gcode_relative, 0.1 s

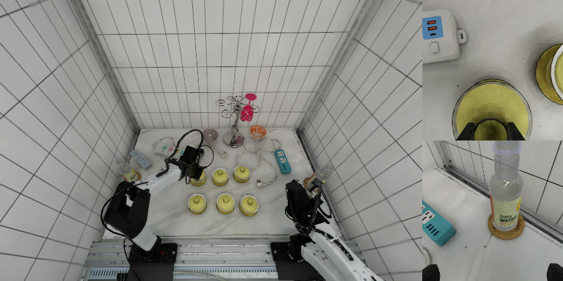R 229 -383 147, 65 -65 -40, -72 -69 -6, 91. L 354 130 102, 43 -21 -88, -45 -89 0, 28. Camera -98 47 896, 64 1 -77, -1 -100 -1

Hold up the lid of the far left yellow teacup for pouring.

T1 G91 G1 X0.1 Y-0.2 Z-0.4 A0.0 B0.0 C0.0 S91.8
T2 G91 G1 X0.0 Y0.0 Z0.0 A0.0 B0.0 C0.0 S21.0
